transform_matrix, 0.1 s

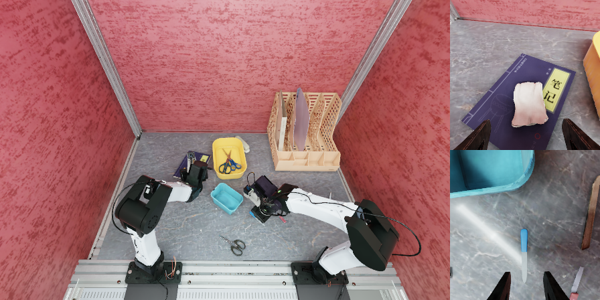R 216 -99 59, 18 17 -97, 70 -72 0, 33. L 428 203 73, 83 20 -52, 22 -97 -1, 76. Camera -125 58 885, 64 -1 -77, 0 -100 2
right matrix: 0.694 0.698 0.175 0.216 0.676 -0.716 0.172 -0.099 0.246 -0.001 -0.969 0.059; gripper: 0.033
left matrix: 0.505 0.224 0.834 0.428 0.106 -0.975 0.197 0.203 0.856 -0.011 -0.516 0.073; gripper: 0.076

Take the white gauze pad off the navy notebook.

right matrix: 0.692 0.698 0.185 0.219 0.673 -0.716 0.187 -0.094 0.263 -0.005 -0.965 0.052; gripper: 0.032
left matrix: 0.505 0.207 0.838 0.435 0.098 -0.978 0.183 0.203 0.857 -0.010 -0.515 0.066
